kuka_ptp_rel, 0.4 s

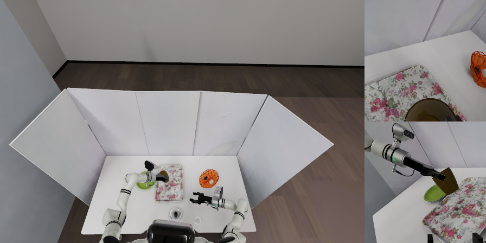R joints 22 114 -42 -40 -113 -100 95, 335 -142 137, 29 90 -33, 75 -43 -50, 61. L joints -41 -113 79 58 123 67 -150, 473 54 138, 34 -61 -72, -59 -73 34, 6. Camera -51 -27 1339, 67 -2 -74, 0 -100 3

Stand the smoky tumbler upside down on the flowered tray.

R: PTP_REL {A1 -2.01, A2 2.76, A3 2.55, A4 -2.64, A5 2.09, A6 -3.06, A7 12.46}
L: PTP_REL {A1 7.52, A2 -0.03, A3 -1.35, A4 4.76, A5 -11.50, A6 2.25, A7 -4.47}
L: GRIP(0.0)
